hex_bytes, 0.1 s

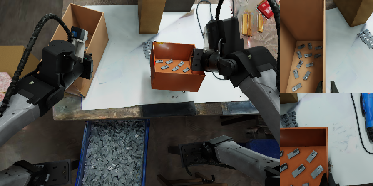R 232 545 281, 0 88 48, 100 3 -5, 3. L -144 562 295, 23 62 75, 96 -1 -29, 12. Camera 727, 6 96 28, 100 -6 0

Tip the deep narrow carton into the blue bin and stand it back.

78679A7BF8137AF7FEFFF8038067FF7F08077EFFFF
